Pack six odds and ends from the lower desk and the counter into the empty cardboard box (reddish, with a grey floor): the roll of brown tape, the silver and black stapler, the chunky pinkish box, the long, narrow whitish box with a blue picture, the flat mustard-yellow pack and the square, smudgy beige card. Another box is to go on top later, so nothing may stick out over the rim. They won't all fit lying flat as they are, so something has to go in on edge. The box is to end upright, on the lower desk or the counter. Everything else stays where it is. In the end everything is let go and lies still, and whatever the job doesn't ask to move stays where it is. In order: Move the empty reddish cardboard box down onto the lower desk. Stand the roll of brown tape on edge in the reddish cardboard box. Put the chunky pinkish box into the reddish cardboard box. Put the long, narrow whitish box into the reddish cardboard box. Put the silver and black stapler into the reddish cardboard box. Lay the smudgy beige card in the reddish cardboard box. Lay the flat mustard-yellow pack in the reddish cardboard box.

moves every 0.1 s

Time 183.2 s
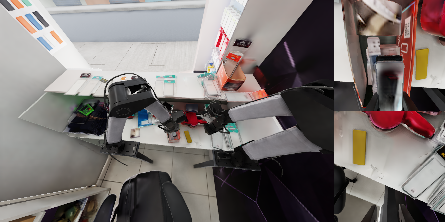C557 R563656309496599510593500536030 L505668317516598513598482512027

R503498500 L499500503502499502490
R501499502 L499500502
hold
hold
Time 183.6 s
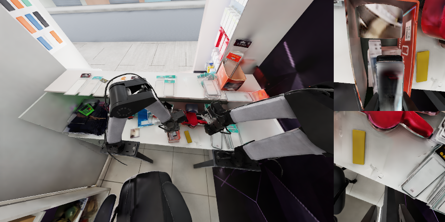C557 R563655309496599511593500536030 L505668318515598515598483513027

hold
hold
hold
L511509501501500497490
L522518503502501494490
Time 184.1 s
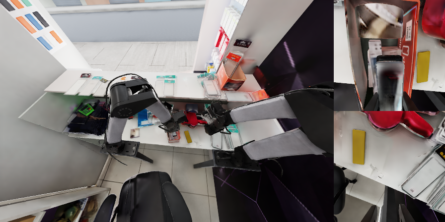C557 R563655309496599511593500536030 L505668318514598515598484513027

L523526503502501494490
L521527505502500494490
L518524506502500494490
L516523506502500494490
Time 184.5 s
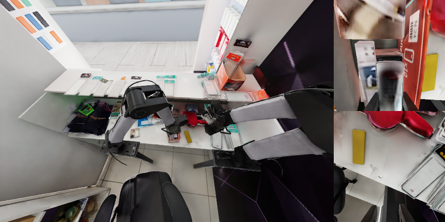C557 R563655309496599511593500536030 L508680317514598514598485512027

L513519504502500495490
L510515503502500496490
L508506503501500497490
L507500503501500497490
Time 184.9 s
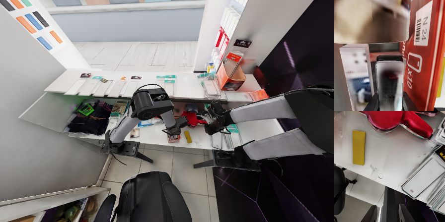C557 R563655309495599511593500536030 L509685317514598515598485512027

L504498502500500498514
L499499500500500500507
L497498499500500501506
L496497499
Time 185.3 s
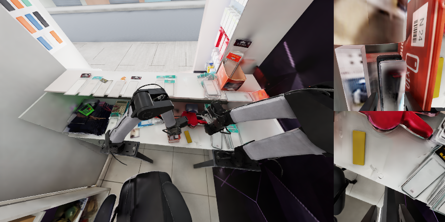C557 R563655309495599511593500536030 L509684317514598515598484512034

L488480499499499502500
L480464499498498503500
L476445498498500502500
L475433497498502501500
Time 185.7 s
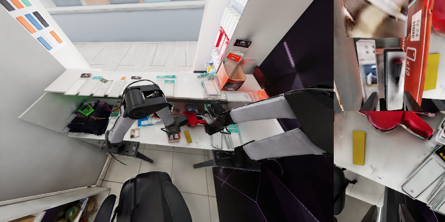C557 R563655309495599511593500536030 L507678317513598515598486512034

L460448502498503499540
L443468505498505499540
L425493506497505501539
L426505508498507500519
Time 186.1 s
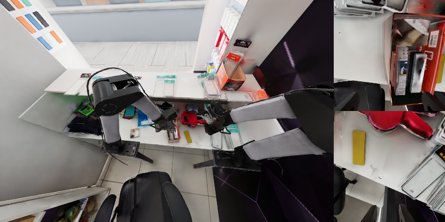C557 R563655309495599511593500536030 L487666320509599514598489514086

L433506509499509498510
L438503511500510497500
L438502512501511497500
L435502512501512498500
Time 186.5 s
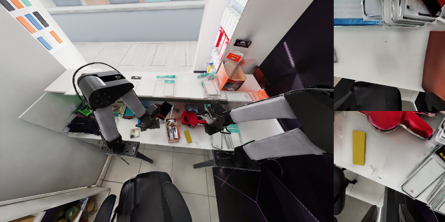C557 R563655309495599511593500536030 L461669323504599510599495515091

L431506507500513500500
L429509503498513501500
L433512507501512501500
L436516510502511501500
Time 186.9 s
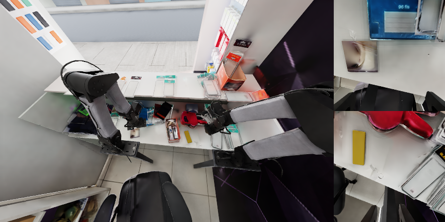C557 R563655309495599511593500536030 L435672326498600508598500518091

L449527514505510500500
L461534521509508500500
L478539518508507499500
L488538516509506498500
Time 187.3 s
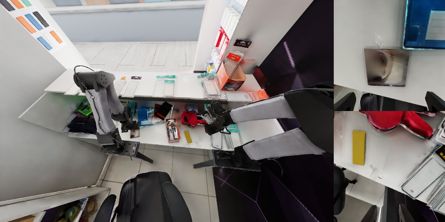C557 R563655309495599511593500536030 L421683325496600504598503519091

L493531509506505498500
L494525502503503497500
L497515499501502497500
L500509496500501497500
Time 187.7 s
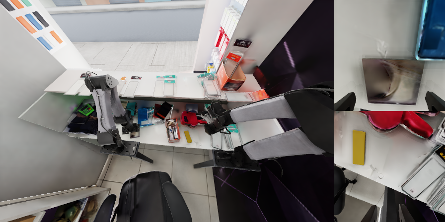C557 R563655309495599511593500536030 L419694325496600504598503518091

L503504495500502497500
L503501496500502497500
L503499498501502497500
L503499499502502497500
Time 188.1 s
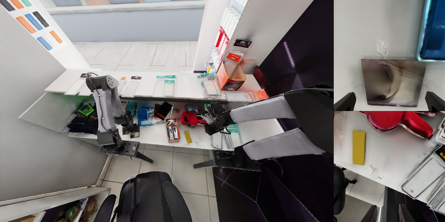C557 R563655309495599511593500536030 L419695325496600503598503518091

L503499498501502497500
L503499498501502497500
L503499499501501497500
L504499499501501497500
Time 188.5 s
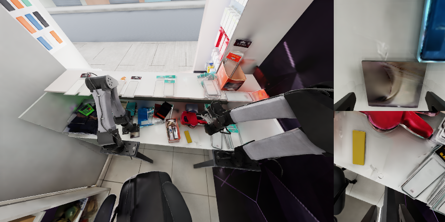C557 R563655309495599511593500536030 L418695325497600504599502517091

L504499498
L503499497
L502499495
L501499495
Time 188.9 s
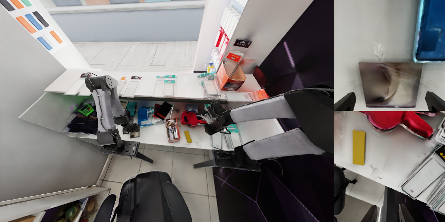C557 R563655309495599511593500536030 L419695325499600505599500516091

L501499496
hold
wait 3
L500505502
L500510503502500500500
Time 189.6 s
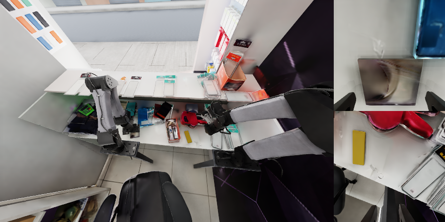C557 R563655309495599511593500536030 L419695324499600505599500516091

L500513502
L500514504501500500500
L499511509
L498510512
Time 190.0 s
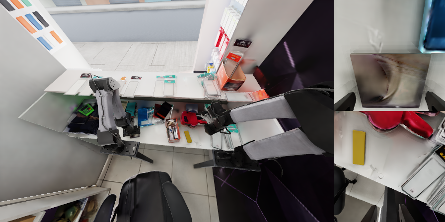C557 R563655309495599511593500536030 L420698322500600503599500516091

L499508510
L499508508
L499506506
L499505507
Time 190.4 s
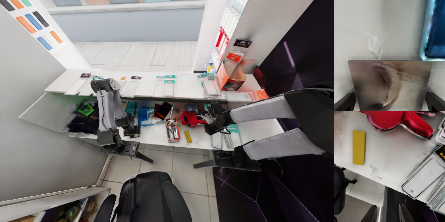C557 R563655309495599511593500536030 L420700322500600504599500516091

L499504507
L499504507501499501500
L499504506501499501460
L499504507501499501460
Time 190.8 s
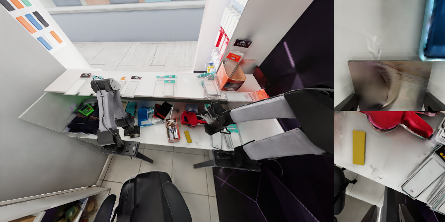C557 R563655309495599511593500536030 L420700323500600504599499516082

L498503504500500501460
L498503503500499501460
L498503504500499501460
L499503505
L499503505
L498503504
L498503505
L498503504
L499503505
L498503505
L498503504
L498503505
L499503505
L499503504
L498503505
L498503504
L501480488494500500490
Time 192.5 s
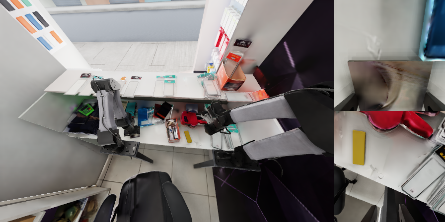C557 R563655309495599511593500536030 L420700322500600503599499516082

L505457471488500498490
L510436477490503498490
L515426485493506498490
L538443496501518496490
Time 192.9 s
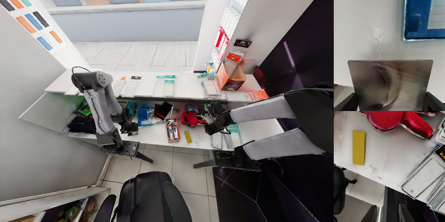C557 R563655309495599511593500536030 L421684322500600503599500513082

L559461499505529494490
L576480490505537493490
L579488489506539492490
L580488495508540492490
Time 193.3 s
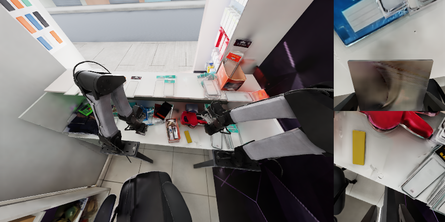C557 R563655309495599511593500536030 L445675320508599507594495465082

L583486503511541491490
L581487503509542492490
L578490499507543494490
L576490494506544495490
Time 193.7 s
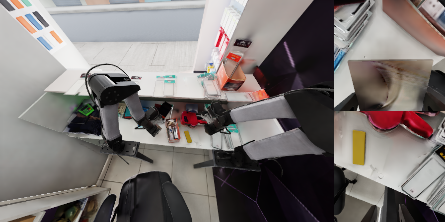C557 R563655309495599511593500536030 L471672319520598510567494426082

L572491489504545496490
L565493490504542497490
L559494493504538497490
L548494495504531497490
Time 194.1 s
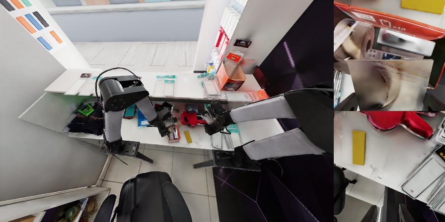C557 R563655309495599511593500536030 L494670318529596506532497405082

L540495496503525497490
L529495498502517497490
L523495500501510497490
L514496499501506498490
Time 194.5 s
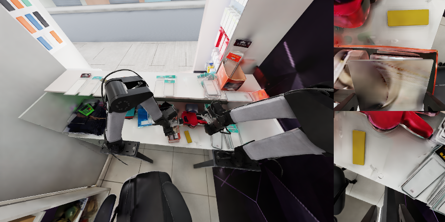C557 R563655309495599511593500536030 L502669319532594505517499402082

L510497498500504499490
L507498497500504499490
L506497498500503499490
L507497499500503499490
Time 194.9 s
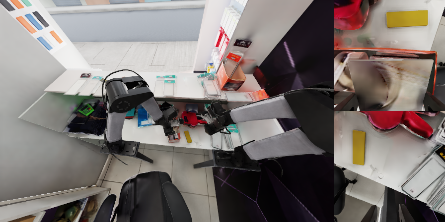C557 R563655309495599511593500536030 L503669319533594504516499401082

L507497499
L506497499
L504498498
L501499498
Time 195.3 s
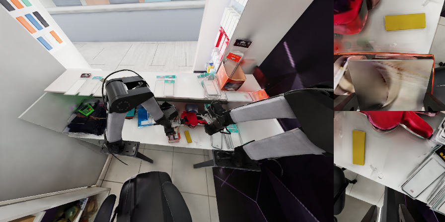C557 R563655309495599511593500536030 L504669318533594504514499401082

hold
hold
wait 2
L504507508501499497490
L508515515503499493490
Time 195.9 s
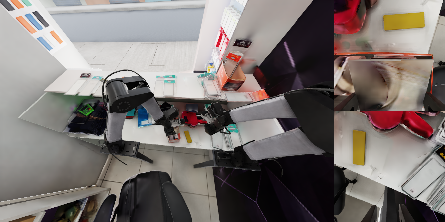C557 R563655309495599511593500536030 L504670318533594503513498401082

L500522511502499495490
L493524505501499498490
L486517502501498502490
L481514499500498506490
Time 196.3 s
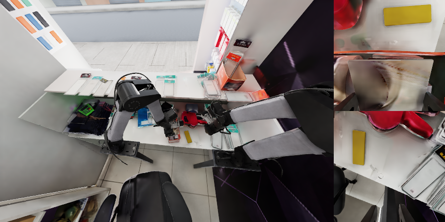C557 R563655309495599511593500536030 L503676319533594503513498401082

L482513497499498511490
L484515496498498516490
L488515498498499518490
L488514499499498518490
